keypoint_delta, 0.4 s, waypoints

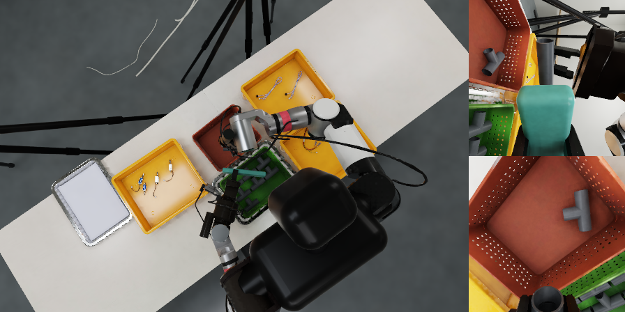R -6 1095 179, -13 99 3, 99 13 -8, 22. L 0 1081 47, 8 17 98, 2 -99 17, 28. Camera 1271, 0 99 11, 100 0 0

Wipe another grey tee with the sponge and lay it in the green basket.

R500499501522503498478497501 L507509551502529496503474505
